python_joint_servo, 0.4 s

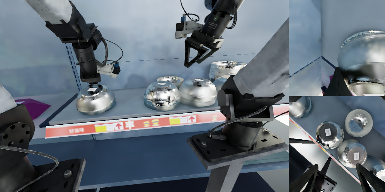R joints -14 59 56 -71 -18 -46, 204 -227 177, 34 24 -91, 57 -82 0, 92. L joints -20 90 54 -25 -15 66, 361 144 89, 53 8 -84, -84 -10 -53, 0. Camera -171 20 244, 90 -16 -41, -20 -98 -5
right.servo_j([-0.248, 1.023, 0.976, -1.236, -0.323, -0.808])
right.gripper.move(0.092)
left.servo_j([-0.348, 1.577, 0.943, -0.433, -0.259, 1.159])
left.gripper.move(0.000)

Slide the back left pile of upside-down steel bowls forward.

left.servo_j([-0.452, 1.405, 0.808, -0.505, -0.296, 1.064])
